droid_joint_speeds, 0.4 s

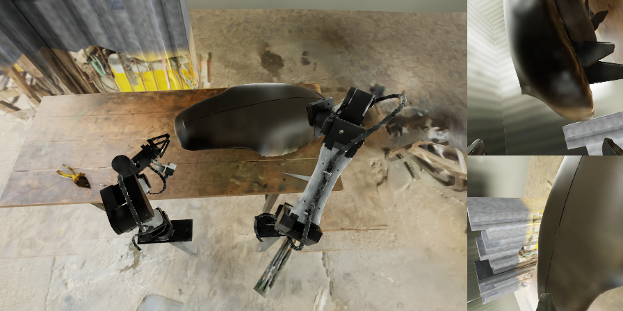R joints -31 68 96 -72 -35 55, 273 -284 388, 81 18 -56, -51 -24 -82, 0. L joints 26 80 15 77 73 102, 297 199 207, 68 -73 6, 33 23 -92, 92. Camera -184 -27 989, 46 -2 -89, -5 -100 0

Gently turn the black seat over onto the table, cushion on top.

[0.00, 0.00, 0.00, 0.00, 0.00, 0.00, 1.00, 0.04, -0.60, 0.18, -0.84, -0.10, 0.06, 0.00]
